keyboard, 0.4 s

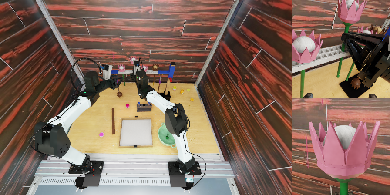R -71 514 684, -30 -7 95, 96 -2 30, 8. L -170 517 581, 64 15 76, 77 -24 -60, 56. Camera 859, 2 78 63, 100 -2 0

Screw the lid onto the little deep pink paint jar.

R> f11 s2 x2 L> f30 s4 k5 q2 j4 x1
